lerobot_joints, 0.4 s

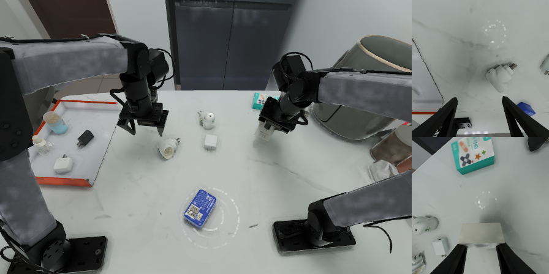R joints 11 82 53 -38 6 40, 315 -260 95, 39 -1 -92, -47 -86 -19, 47. L joints -32 110 90 -71 1 -25, 299 122 99, -4 2 -100, -13 -99 -1, 79. Camera -84 -2 563, 60 -8 -79, -9 -100 4
{"right_j1.pos": 10.9, "right_j2.pos": 81.7, "right_j3.pos": 53.1, "right_j4.pos": -38.3, "right_j5.pos": 5.6, "right_j6.pos": 40.5, "right_grip.pos": 51, "left_j1.pos": -32.4, "left_j2.pos": 110.0, "left_j3.pos": 89.8, "left_j4.pos": -71.4, "left_j5.pos": 1.0, "left_j6.pos": -24.9, "left_grip.pos": 86}

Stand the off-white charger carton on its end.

{"right_j1.pos": 22.2, "right_j2.pos": 69.8, "right_j3.pos": 29.7, "right_j4.pos": 6.3, "right_j5.pos": 21.2, "right_j6.pos": 17.6, "right_grip.pos": 49, "left_j1.pos": -10.8, "left_j2.pos": 103.7, "left_j3.pos": 79.9, "left_j4.pos": -78.1, "left_j5.pos": 2.0, "left_j6.pos": -3.2, "left_grip.pos": 71}
